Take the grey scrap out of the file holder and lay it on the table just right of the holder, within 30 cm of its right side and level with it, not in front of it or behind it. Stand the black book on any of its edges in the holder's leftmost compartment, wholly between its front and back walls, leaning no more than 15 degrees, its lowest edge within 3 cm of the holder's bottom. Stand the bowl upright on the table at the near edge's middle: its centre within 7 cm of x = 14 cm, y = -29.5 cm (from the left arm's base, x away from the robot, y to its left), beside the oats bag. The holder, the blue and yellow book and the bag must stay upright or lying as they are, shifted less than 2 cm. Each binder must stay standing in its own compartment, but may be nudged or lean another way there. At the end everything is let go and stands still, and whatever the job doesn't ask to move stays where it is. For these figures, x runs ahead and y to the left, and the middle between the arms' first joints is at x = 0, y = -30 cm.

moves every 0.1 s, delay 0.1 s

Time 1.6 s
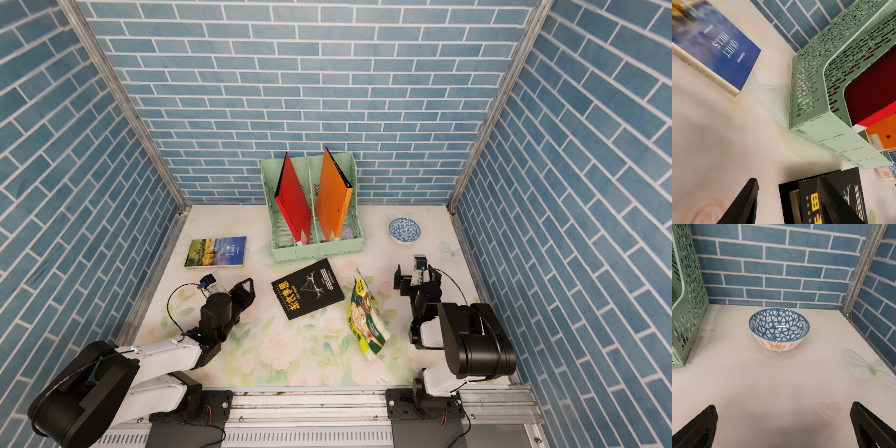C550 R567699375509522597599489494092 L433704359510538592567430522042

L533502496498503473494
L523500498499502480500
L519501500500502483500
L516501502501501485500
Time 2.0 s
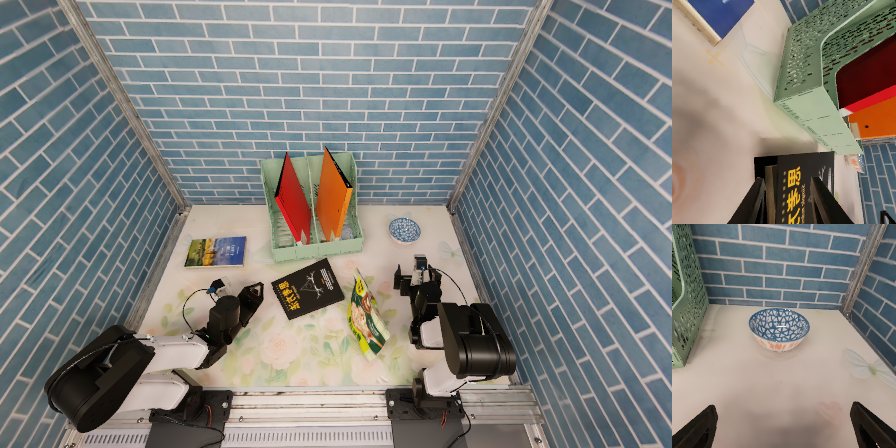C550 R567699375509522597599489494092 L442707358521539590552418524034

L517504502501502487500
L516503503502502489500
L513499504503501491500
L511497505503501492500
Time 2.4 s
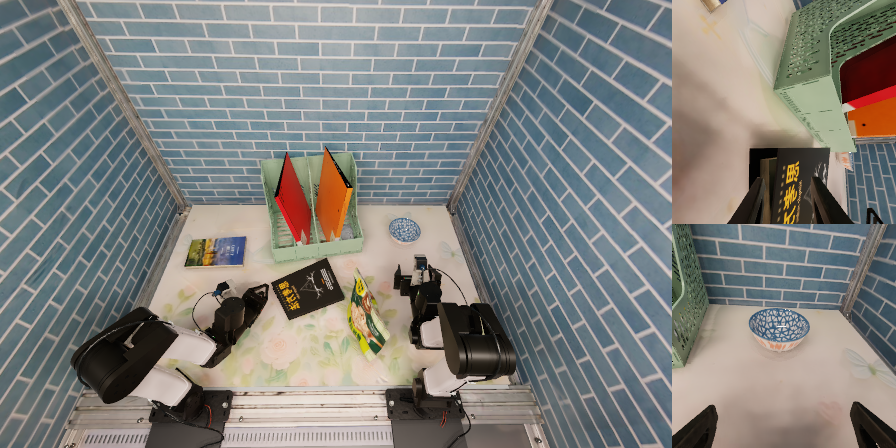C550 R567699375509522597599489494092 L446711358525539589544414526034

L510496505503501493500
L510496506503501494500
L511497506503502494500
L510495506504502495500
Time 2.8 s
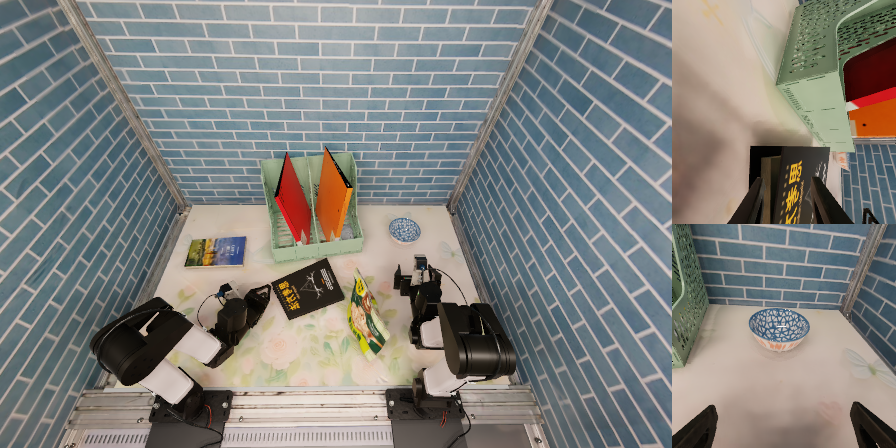C550 R567699375509522597599489494092 L447713359526538589540412526034

L509493506504501495500
L508490506504501496500
L507490505504501496500
L506492504503501497500
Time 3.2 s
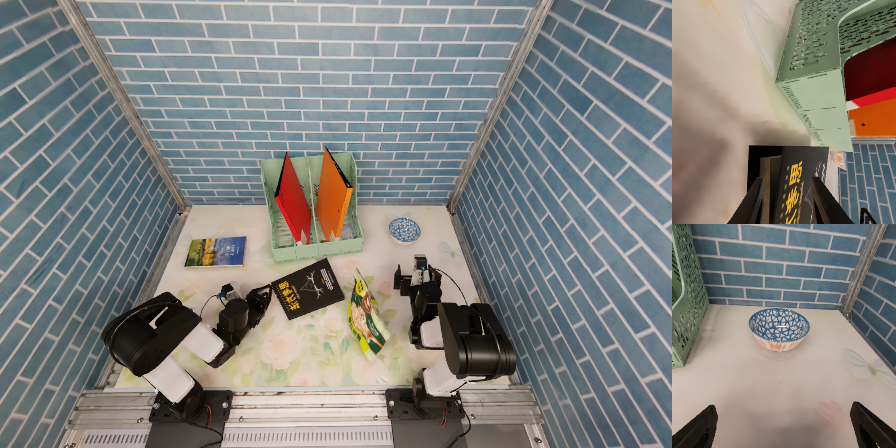C550 R567699375509522597599489494092 L448713360527537589538411525034

L505493503502501498500
L504495503
L503497502
L501499500
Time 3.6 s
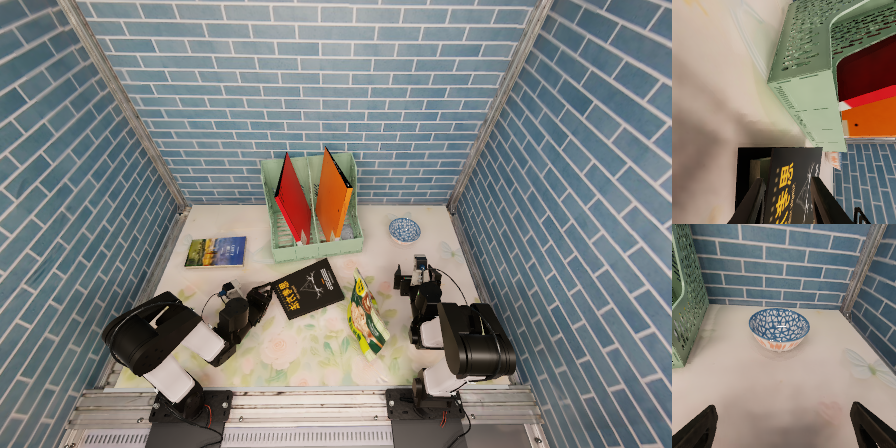C550 R567699375509522597599489494092 L449712361528535589537410523034

L501500500
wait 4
L503505503500500499500
L507510507
L511511509
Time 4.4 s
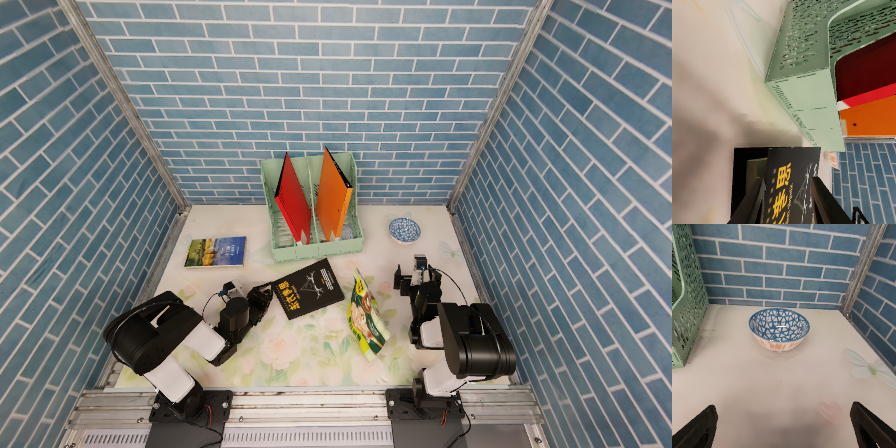C550 R567699375509522597599489494092 L450712361529535589537410523034

L514505510501500498500
L513494509503500497506
L510490508502499498506
L505486506501499499507
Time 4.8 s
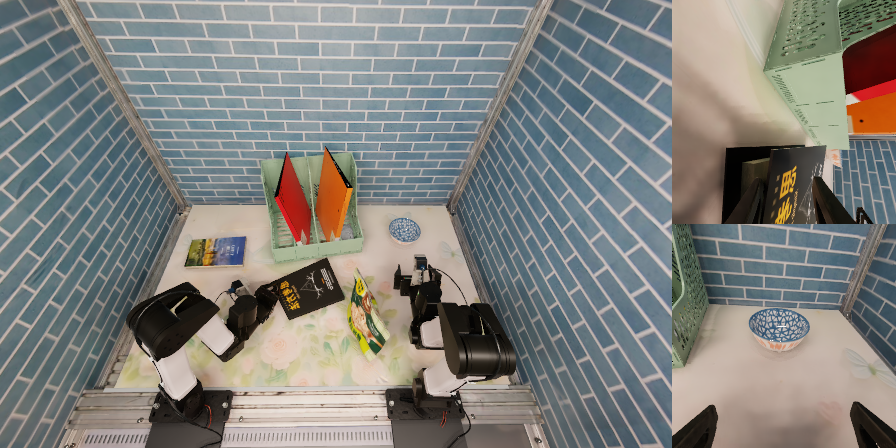C550 R567699375509522597599489494092 L455715364531535589536410523038

L504481505
L503481504501499499507
L503486503501499499505
L504499503500499500506
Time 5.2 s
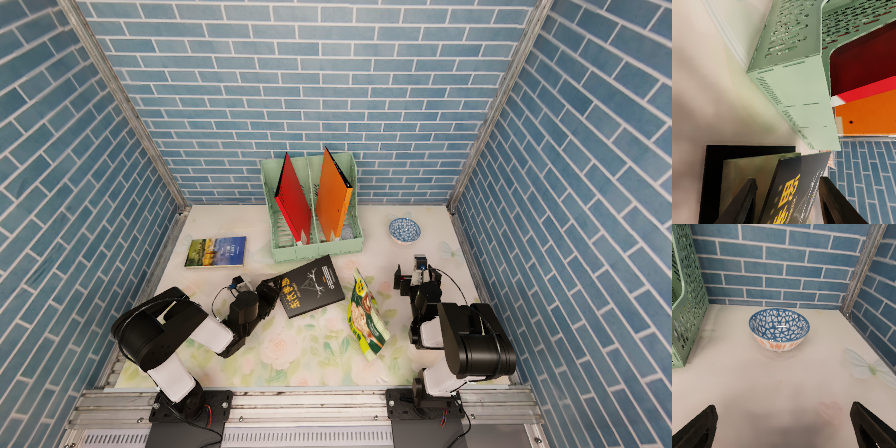C550 R567699375509522597599489494092 L456710365531534589535409522047

L504505503
L505508504
L503507503
L503503504
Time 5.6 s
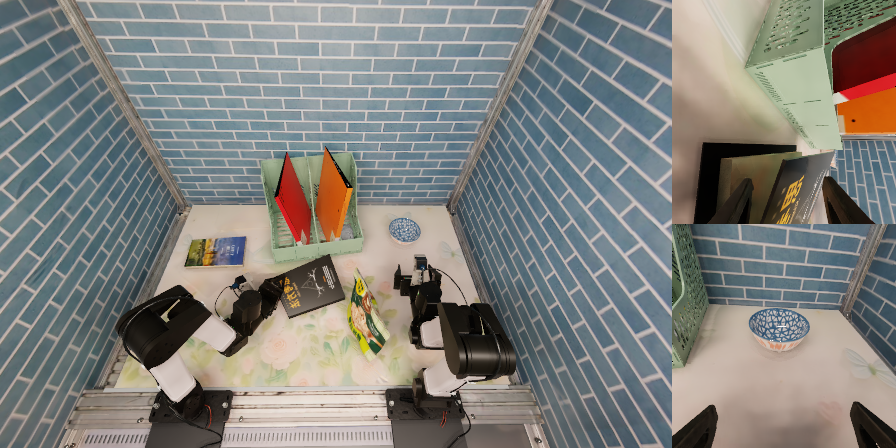C550 R567699375509522597599489494092 L458712366531535588536409523051

L503500505
L505500506
L505501507
L504500505
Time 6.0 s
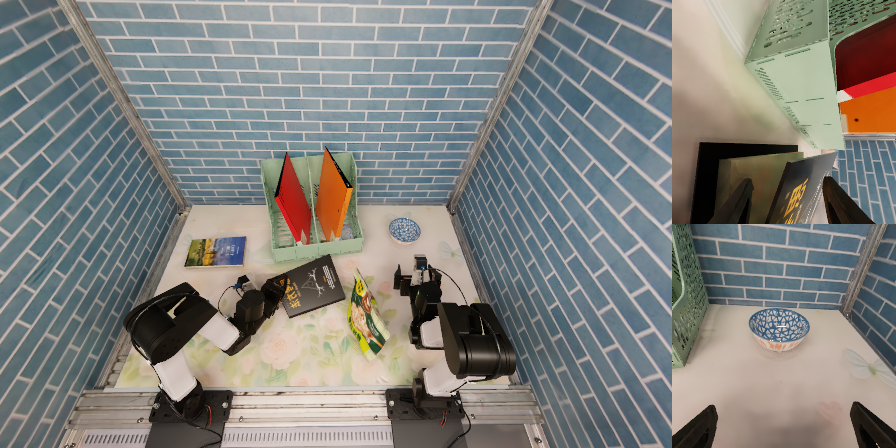C550 R567699375509522597599489494092 L459712366531535589536409523051

L503499504
L502499503
L501499502
L501498502
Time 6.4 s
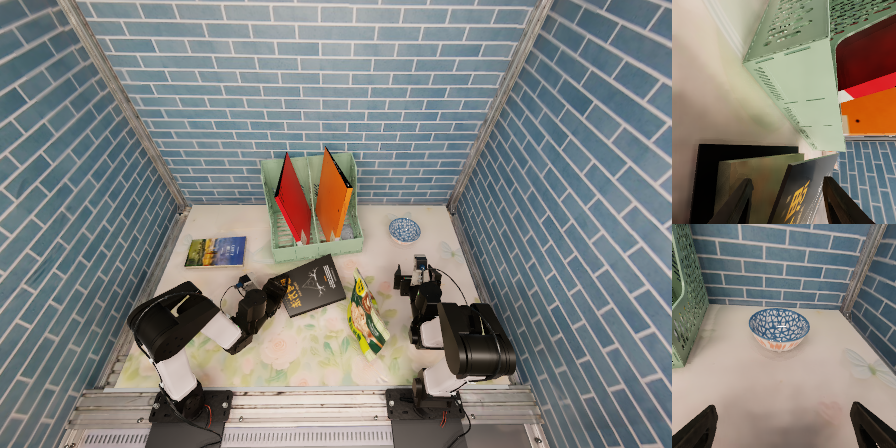C550 R567699375509522597599489494092 L460713367530535589536410523051

L501498502
L501498502
L501499502
L500498501
L500498501
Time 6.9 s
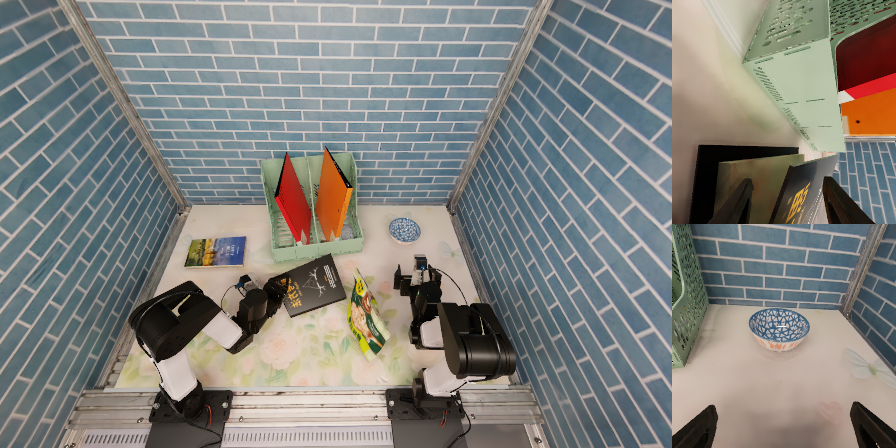C550 R567699375509522597599489494092 L460713368530535589536409523051

hold
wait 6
L500499500501500500460
L500499500501500500460
L500499500500500500466
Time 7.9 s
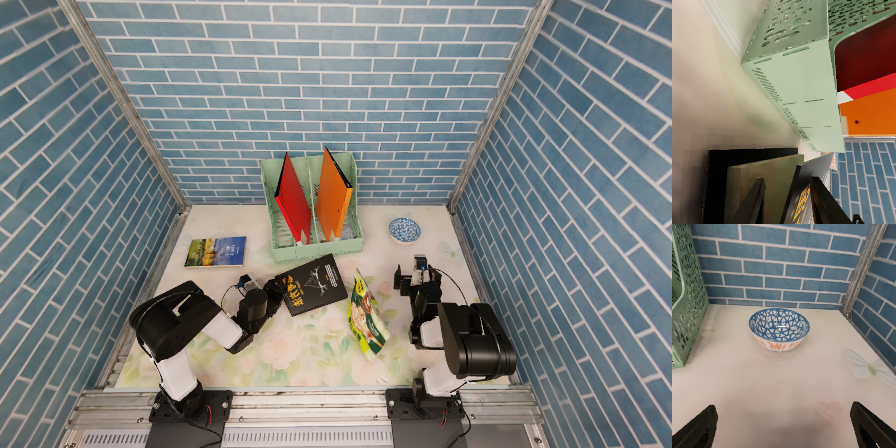C550 R567699375509522597599489494092 L460712368530533589535409522024

L499503500499500501486
L497509498497500503492
L490529492491499510500
L491531491490500510500
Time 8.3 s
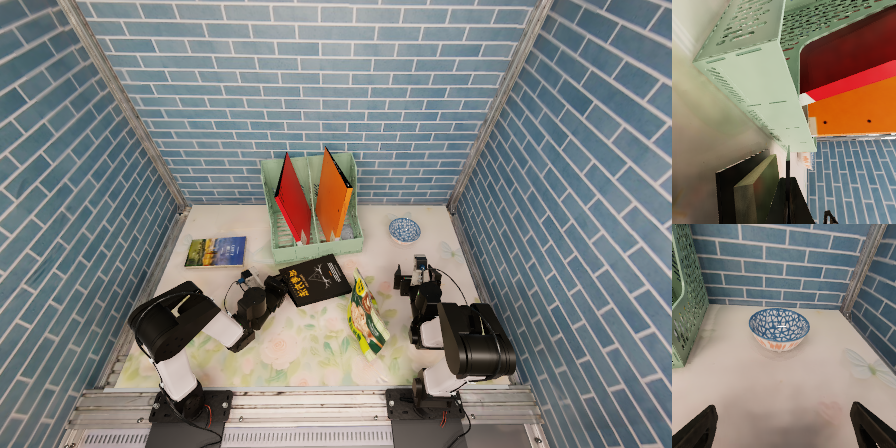C550 R567699375509522597599489494092 L463704370533523592527405513002

L491531491490500510500
L491529491491500509498
L492528491491500509498
L492523492491500509498
L493519494491500509498
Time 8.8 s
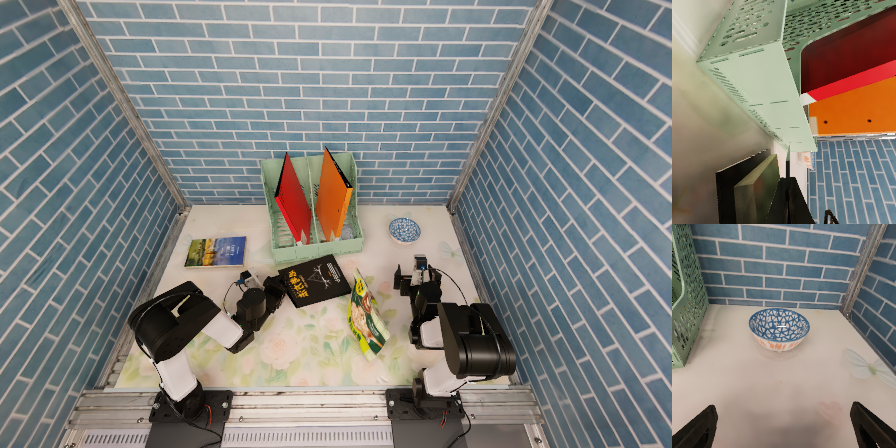C550 R567699375509522597599489494092 L463704369533523592527405514002

L494512494491500509498
L494507494492500508498
L494504495492500508498
L495500496493500507498
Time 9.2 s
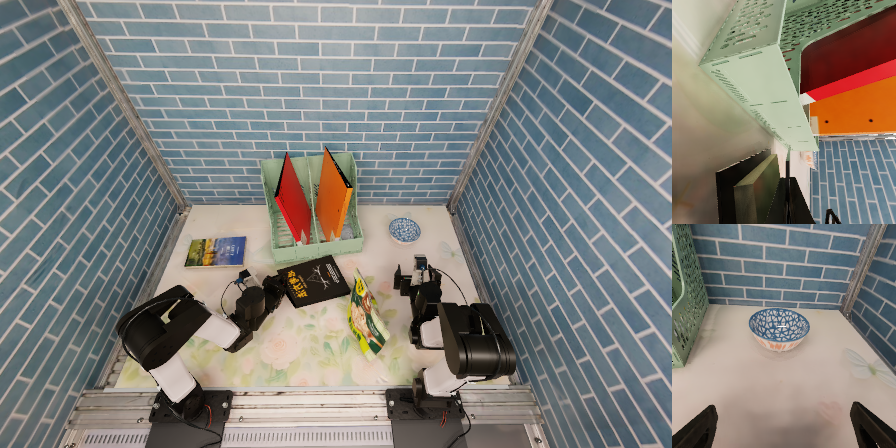C550 R567699375509522597599489494092 L462703368533526591530406516002

L497502497494500506498
L498505499495500505498
L499506500496500503498
L499507500497500503498
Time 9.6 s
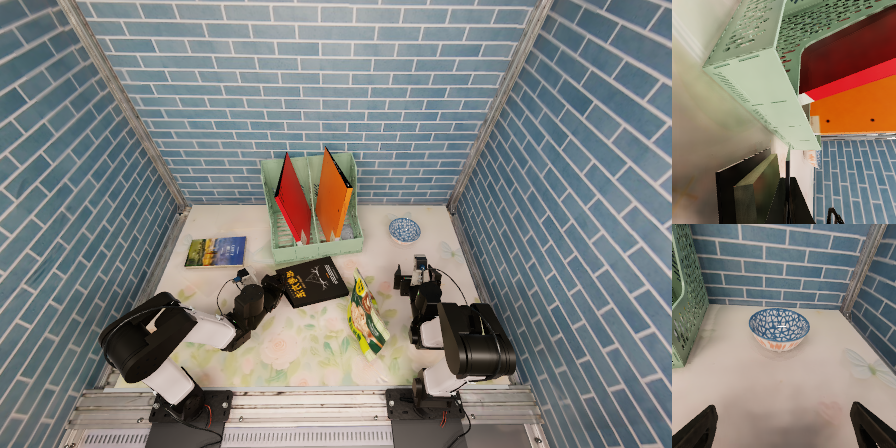C550 R567699375509522597599489494092 L461702368532529590532407518002

L499507500497500503498
L499507500497500503498
L499506500497500503498
L499507500497500503498
L499507500497500503498
L499507499497500503498
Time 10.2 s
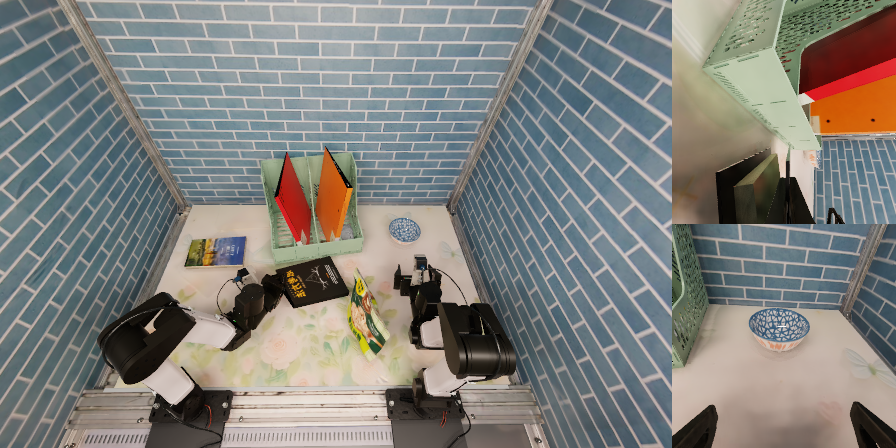C550 R567699375509522597599489494092 L461701368532529590532407519002

L499507499497500503498
L498507499497500503498
L498507499497500502498
L498508499498500502498
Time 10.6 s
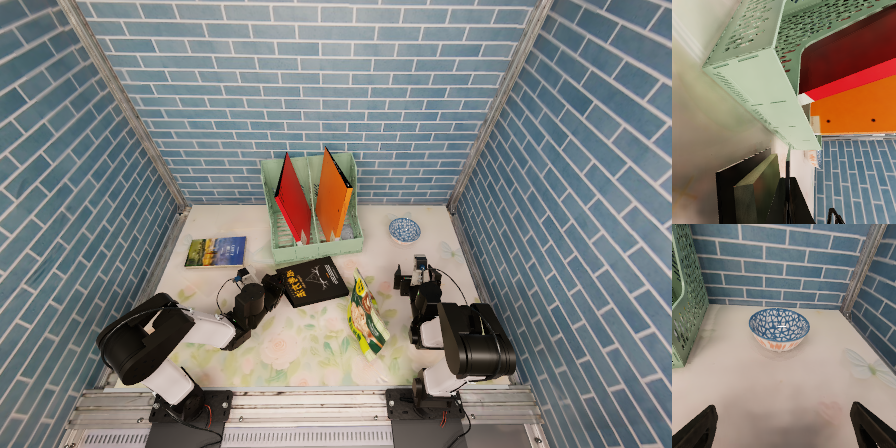C550 R567699375509522597599489494092 L462701368532530590533407519002

L498508499498500502498
L498507499498500502498
L499497498499501508498
L499486498500503514498
L499478497501504520498
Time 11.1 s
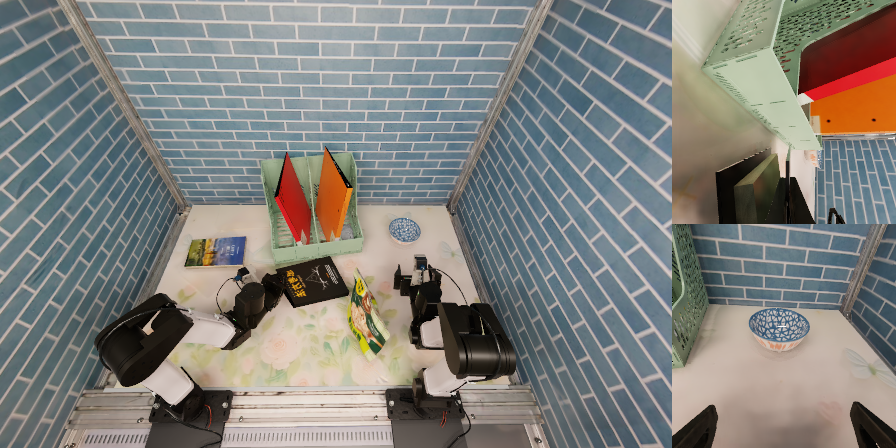C550 R567699375509522597599489494092 L462700368532531590535408519002

L498474496503505522498
L499473498502504522498
L498473500501503521498
L496474504499502521498
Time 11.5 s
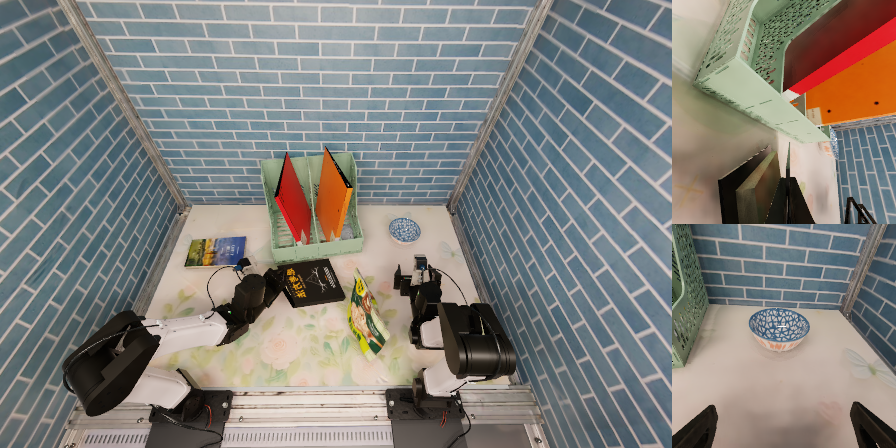C550 R567699375509522597599489494092 L463693367531538587554418516002

L492476505498501521498
L491479506497501523498
L490482506496502524498
L493481506495504522498
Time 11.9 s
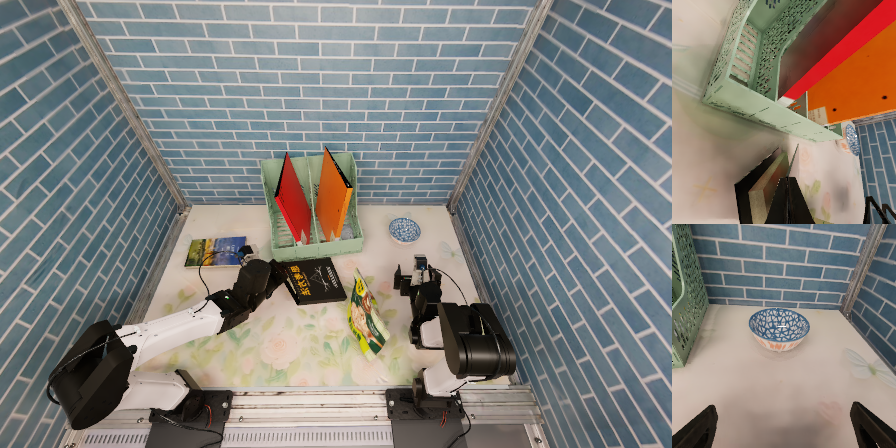C550 R567699375509522597599489494092 L462688368524549584570431520002

L495477507497505521498
L495478508498505521498
L495479508498506520498
L494480508498506521498
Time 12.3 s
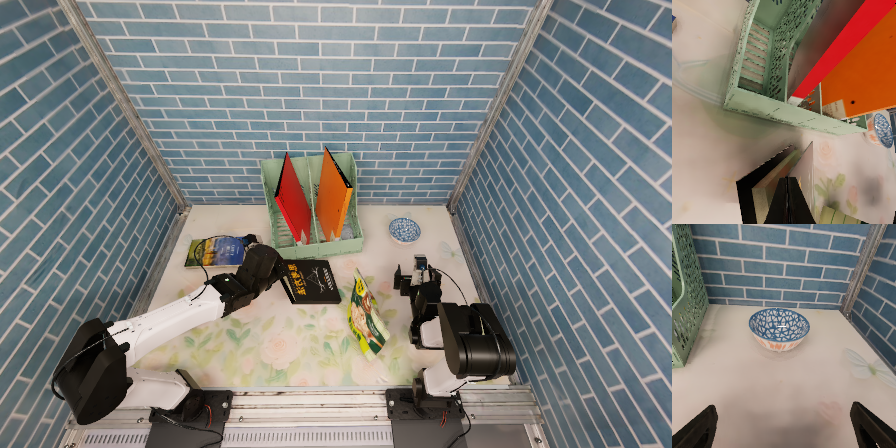C550 R567699375509522597599489494092 L460684368517562577583449523003

L493480508499507521498
L493481507500508521497
L492482507500508521497
L493482507500509521497
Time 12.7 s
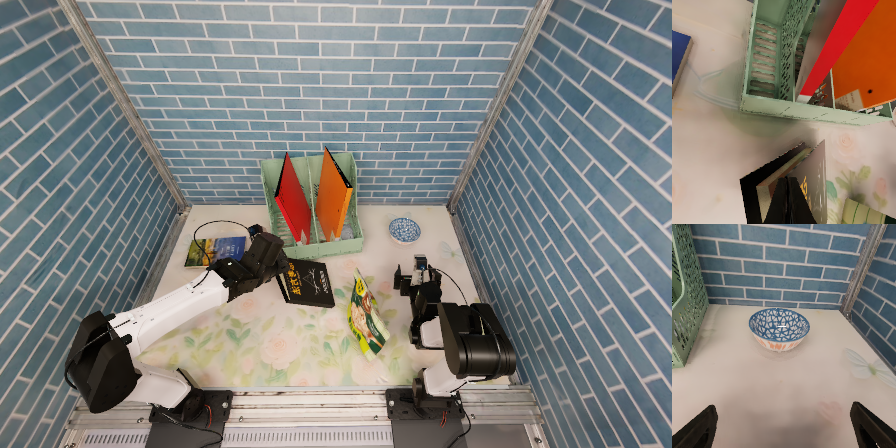C550 R567699375509522597599489494092 L459682369509570571592467521003

L494481508500509521497
L496479507501510521497
L497477507501510521497
L500471507503510520497
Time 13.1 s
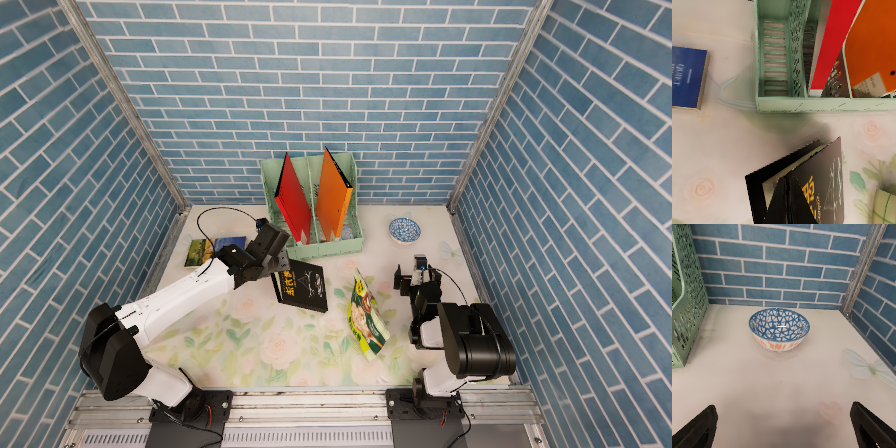C550 R567699375509522597599489494092 L457680369500577564598488514004

L503465508505509519496
L502451509511507514496
L501439512517506509496
L498425516524504503496
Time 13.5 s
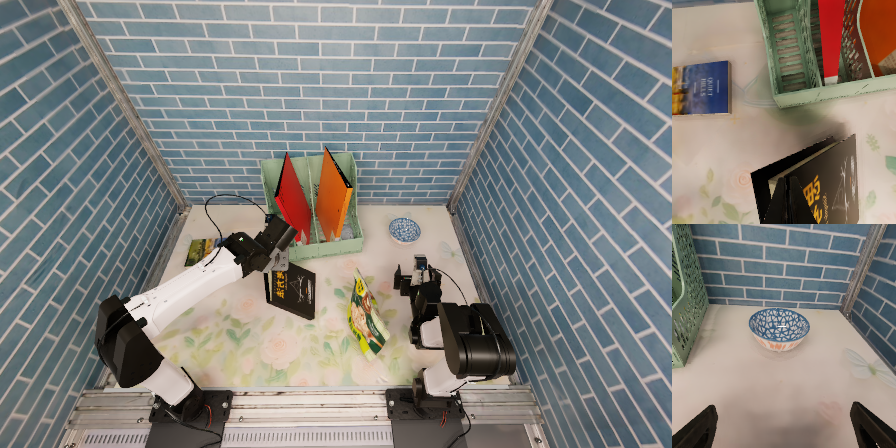C550 R567699375509522597599489494092 L454676366485580558599516502004

L504431520525502496497
L505417524530501491497
L510423524530499487497
L513427525529498484497
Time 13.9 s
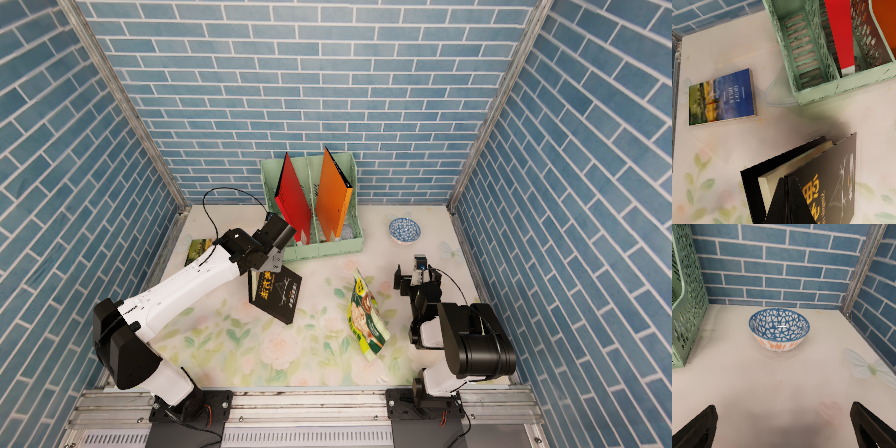C550 R567699375509522597599489494092 L450671365480577560596528496003

L511416525533498483498
L513422524531498482498
L514425524530498481498
L514432523529497481498
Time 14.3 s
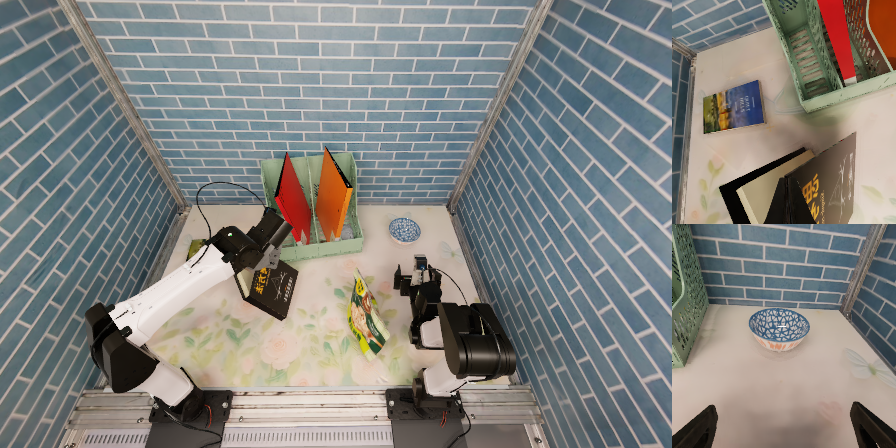C550 R567699375509522597599489494092 L449666366479574564595531495003

L512419524532498481498
L512421524532498481498
L512422524531497480498
L512428522530496480498
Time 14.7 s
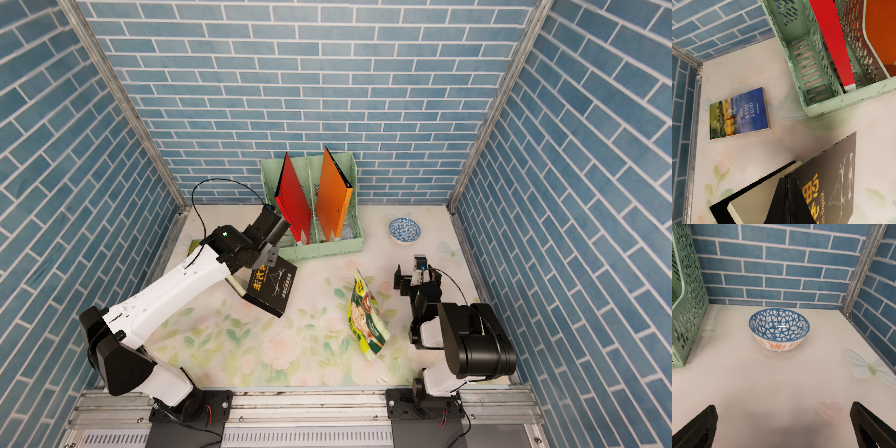C550 R567699375509522597599489494092 L448661367480571568595532495003

L514434521528496480498
L514437521527496480498
L514437521527496480498
L514441520525497480498
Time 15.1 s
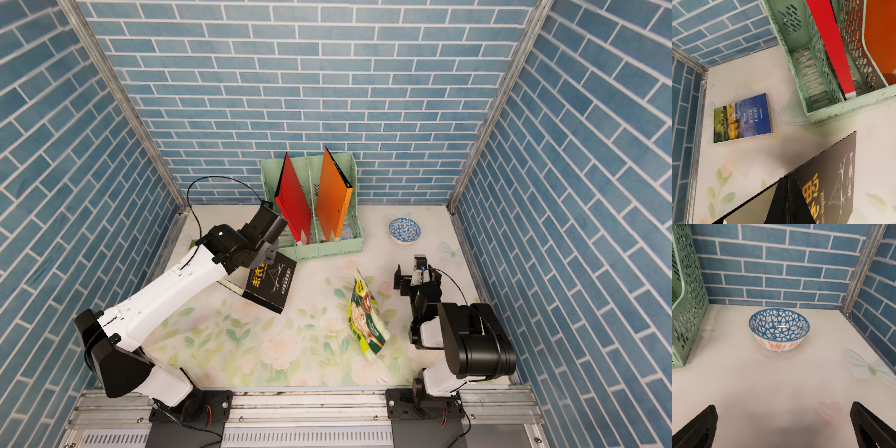C550 R567699375509522597599489494092 L448658367480568570595531496003

L515453518521498482498
L517469518516499485498
L519482518512500488498
L518488517510500490498
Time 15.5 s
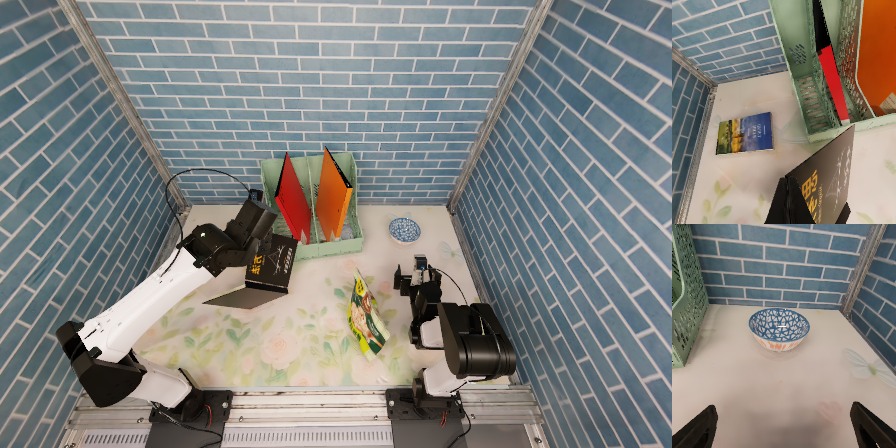C550 R567699375509522597599489494092 L447647368483560578597525502002

L517489515508500490498
L515491514507500491498
L513493512506501493498
L511494510505501494498
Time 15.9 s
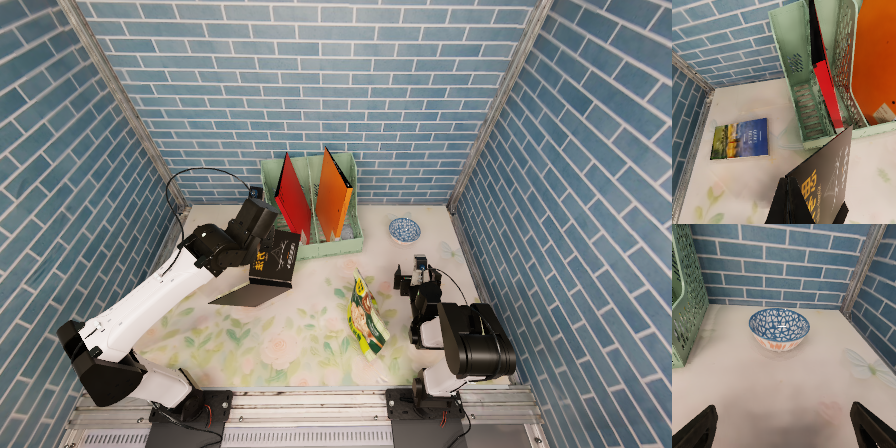C550 R567699375509522597599489494092 L449646370484558580598521504002

L510495509505501494498
L508496506503501495498
L504499503
L500502500
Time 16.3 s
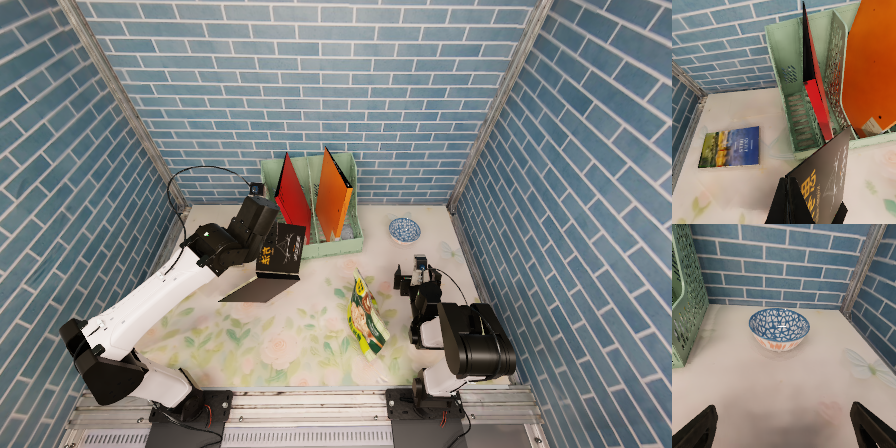C550 R567699375509522597599489494092 L452644373488554583599515505002

L498503498
L497503498498500503498
L497503498498500503498
L497503498498500503498
L497503498498500503498
L497503498498500503498
L497503494499501502498
L498502490500501502498
L497502484502501501498
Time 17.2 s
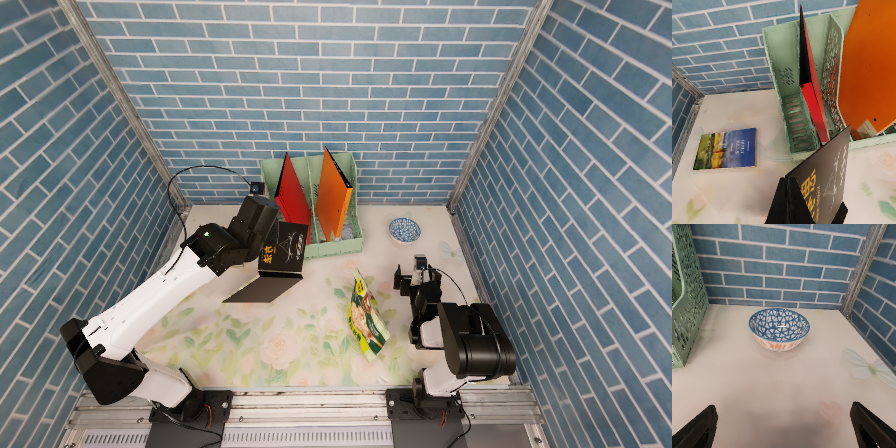C550 R567699375509522597599489494092 L452644373489554583599513504002

L495502478503501500498
L491501474505501499498
L488501474505500498498
L486503473505501497498
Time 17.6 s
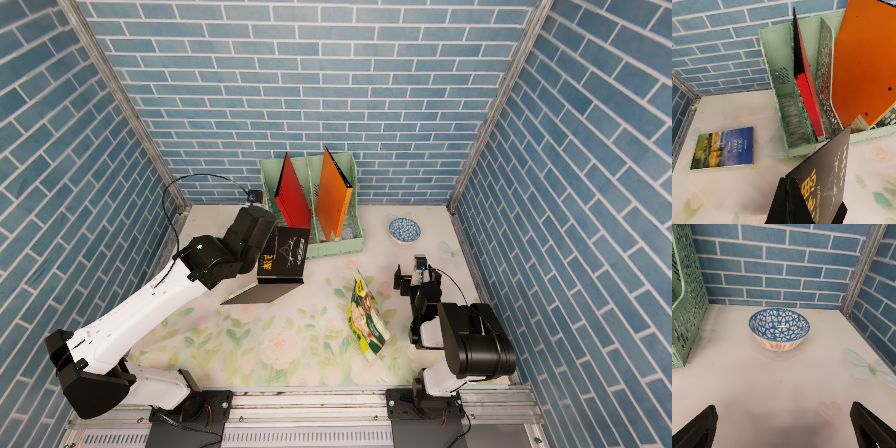C550 R567699375509522597599489494092 L453643366493551586599511501002

L485504472505502496498
L486506472504503495498
L489509473503505496498
L494511475501507498498
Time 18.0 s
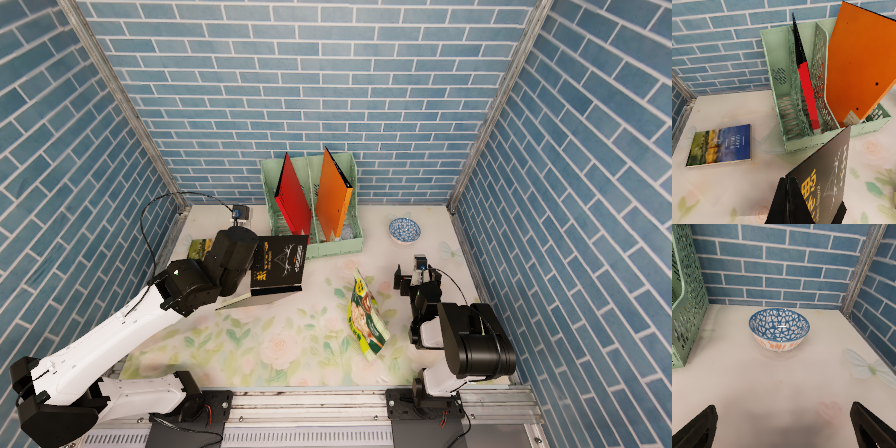C550 R567699375509522597599489494092 L449643357499546589600506498002

L499513476500510499498
L502516479498512500498
L502518481497513501498
L501519483496514502498
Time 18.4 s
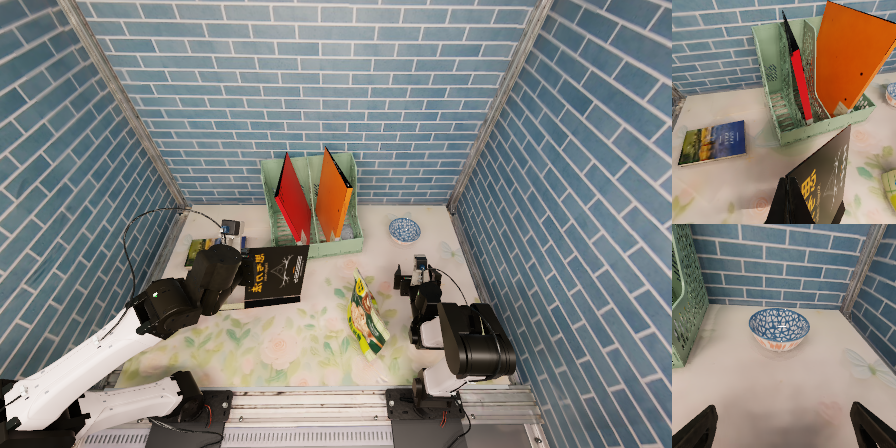C550 R567699375509522597599489494092 L447645350509545589599503489002

L501521484495514503498
L500522484495515503498
L497523485494514503498
L496524487494513504498
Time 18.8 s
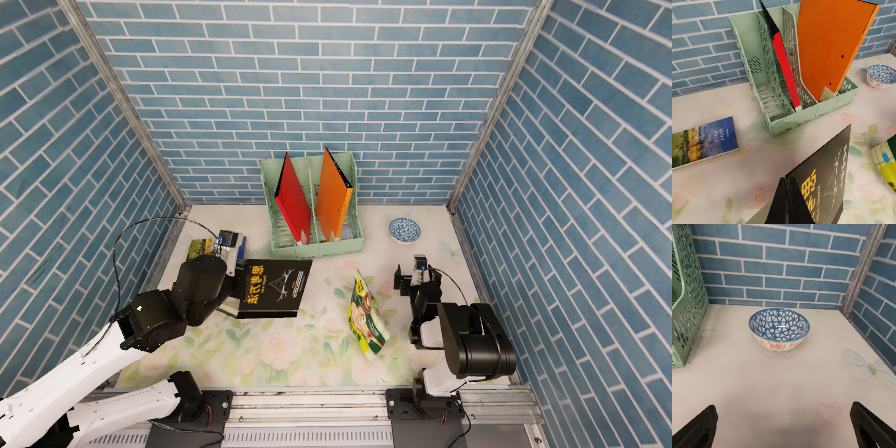C550 R567699375509522597599489494092 L447649344520548586597503476002

L497523489494512504498
L499520492495510504498
L499517494496509504498
L499515495497508503498
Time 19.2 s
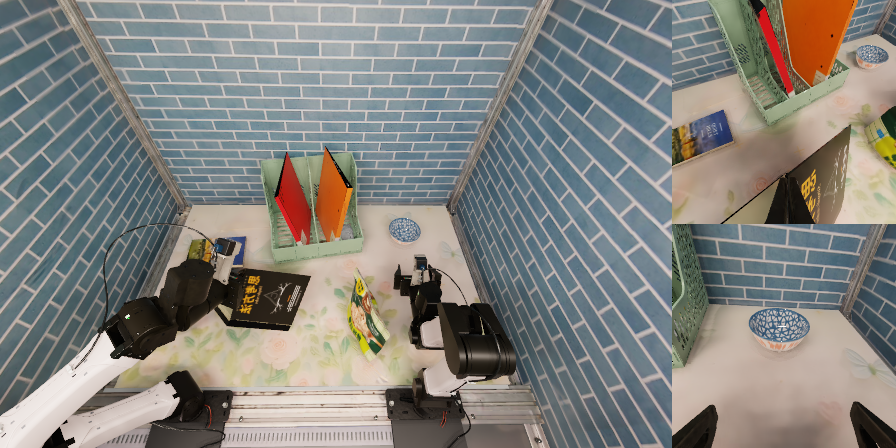C550 R567699375509522597599489494092 L445654341527553581594504466002

L498514496497507502498
L499511497498505501498
L500510497499505501498
L500509497499505501498
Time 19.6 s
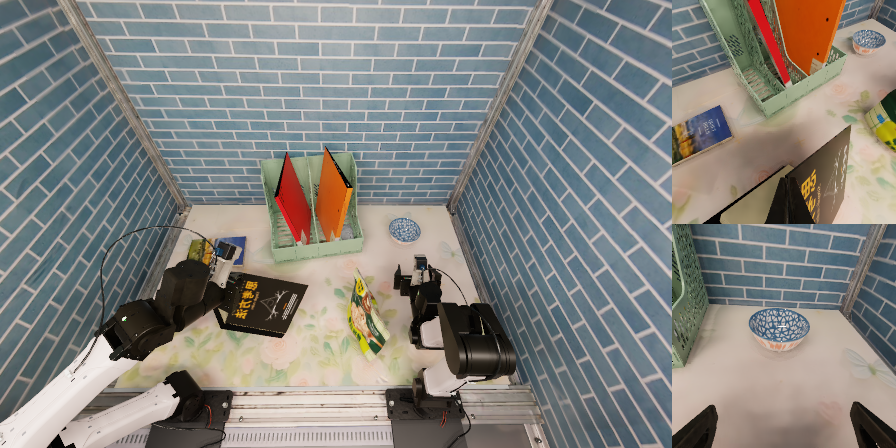C550 R567699375509522597599489494092 L444657340530556578592506461002

L500508498499504500498
L501506499
L502504500
L503503500
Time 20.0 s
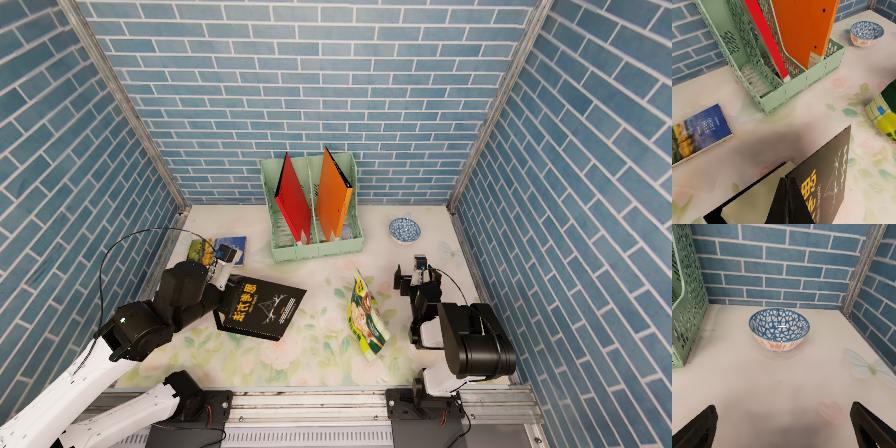C550 R567699375509522597599489494092 L443658339531557576590508458002

L503502501
L503502501
L502502501
L503500502
